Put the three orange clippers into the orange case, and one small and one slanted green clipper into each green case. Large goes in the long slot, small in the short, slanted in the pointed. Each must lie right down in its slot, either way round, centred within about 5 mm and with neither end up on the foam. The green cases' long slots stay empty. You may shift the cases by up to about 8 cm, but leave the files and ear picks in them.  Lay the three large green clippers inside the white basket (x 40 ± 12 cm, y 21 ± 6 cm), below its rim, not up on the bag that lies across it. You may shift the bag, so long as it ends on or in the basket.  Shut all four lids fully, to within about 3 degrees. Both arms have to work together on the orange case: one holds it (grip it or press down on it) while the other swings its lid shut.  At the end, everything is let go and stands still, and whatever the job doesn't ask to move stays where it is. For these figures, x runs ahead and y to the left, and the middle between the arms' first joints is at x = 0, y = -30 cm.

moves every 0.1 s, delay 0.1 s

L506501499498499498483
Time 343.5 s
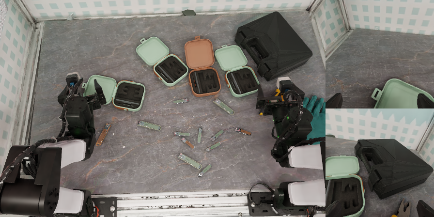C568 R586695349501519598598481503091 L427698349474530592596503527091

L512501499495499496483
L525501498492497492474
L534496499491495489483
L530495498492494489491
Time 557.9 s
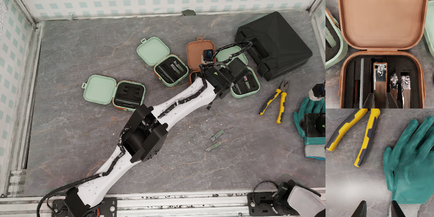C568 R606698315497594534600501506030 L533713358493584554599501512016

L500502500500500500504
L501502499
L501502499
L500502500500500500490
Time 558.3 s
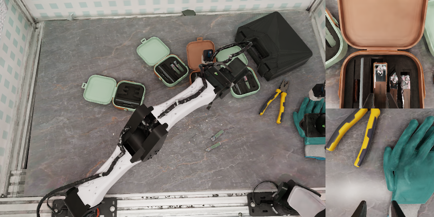C568 R606698315497594534600501506030 L533713358493584554599501512015

L500502500
L499502500500500500504
hold
hold
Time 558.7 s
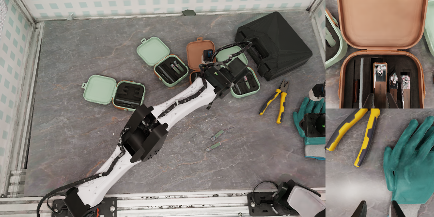C568 R606698315497594534600501506030 L533713358493584554599501512015

L500501500500500501490
hold
L499500500499500501504
L499495500
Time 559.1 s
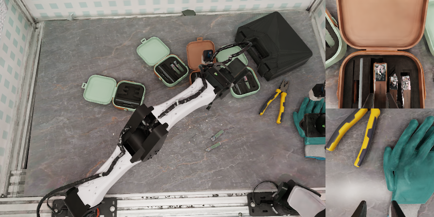C568 R606698315497594534600501506030 L533714358493584554599501512015

L500490500
L499488501500500500490
L497485503
L498485504502500500504
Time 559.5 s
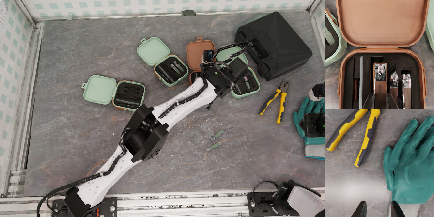C568 R606698315497594534600501506030 L533714358492585552599502511015

L499485504
L500485505
L501485506503500498490
L502488507504499498490
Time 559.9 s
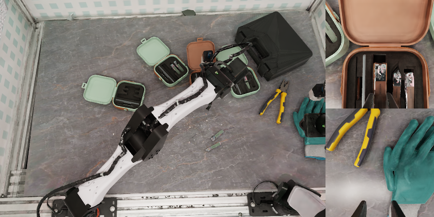C568 R606698315497594534600501506030 L532714357491586551599504511016

L502490507504499498504
L502492507504499498500
L502495507504499498500
L502498507504500498490
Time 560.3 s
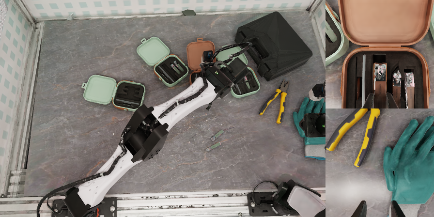C568 R606698315497594534600501506030 L532714357491586551599504511015

L502500507504500498490
L502497507504499498504
L502493507503499498500
L501493506503500498500
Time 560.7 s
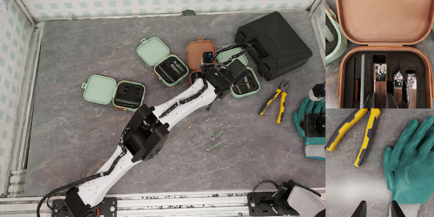C568 R606698315497594534600501506030 L532716357491585552599504511015

L501493506503500498490
L501493505503500498490
L501493505502500498504
L500494504
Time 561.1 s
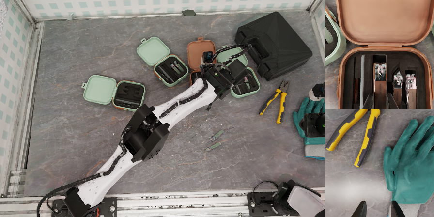C568 R606698315497594534600501506030 L532716357491585552599503511015

L500493504
L500494503502500499490
L500494503
L500494502501499499504
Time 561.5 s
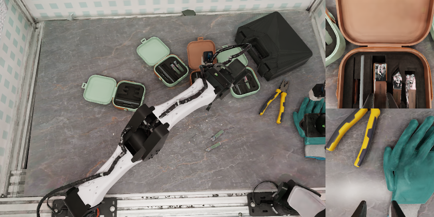C568 R606698315497594534600501506030 L533716358492585553599503511015

L500494502
L500494502
L500494502501499499490
L500494501
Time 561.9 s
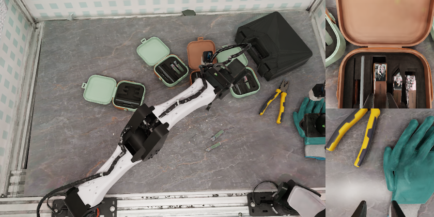C568 R606698315497594534600501506030 L532716358492584553599502511015

L501495500501500499504
L502495499
L502495500
L502495500
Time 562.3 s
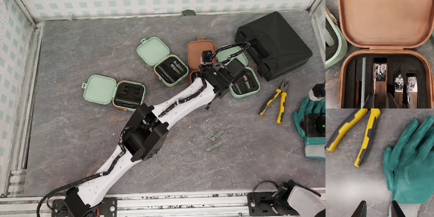C568 R606698315497594534600501506030 L532716358492585553599502512015

L502495500501500499490
L502495500
L502495500501500500504
L502495500
L502495500
